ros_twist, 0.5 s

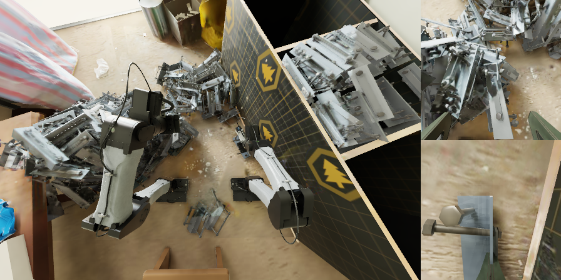R 245 -216 42, 27 -3 -96, 44 -89 15, 2. L 280 180 305, 46 3 -89, 3 -100 -2, 87. Camera 82 -1 774, 25 -1 -97, -1 -100 1

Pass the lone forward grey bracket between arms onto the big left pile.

right_twist: {linear: {x: -0.003, y: 0.123, z: 0.207}, angular: {x: 0.56, y: 0.23, z: -0.11}}
right_gripper: {position: 0.000}
left_twist: {linear: {x: -0.022, y: -0.076, z: 0.016}, angular: {x: -0.49, y: -0.10, z: 0.18}}
left_gripper: {position: 0.067}
